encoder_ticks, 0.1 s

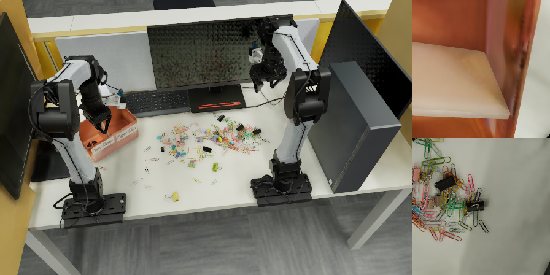R joints 4 88 92 -89 -1 -12, 271 -289 224, 9 2 -100, 27 -96 0, 58. L joints -5 93 73 -80 1 48, 242 284 123, -16 -1 -99, -80 -59 14, 38. Camera -559 16 977, 64 -8 -76, -12 -99 0
2093,3047,3090,1036,2039,1914,58,1988,3103,2877,1141,2063,2599,38

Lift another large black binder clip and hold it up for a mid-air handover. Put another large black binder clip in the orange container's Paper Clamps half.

2112,3047,2933,1175,2051,1906,57,1786,3102,2920,1134,2068,2258,37
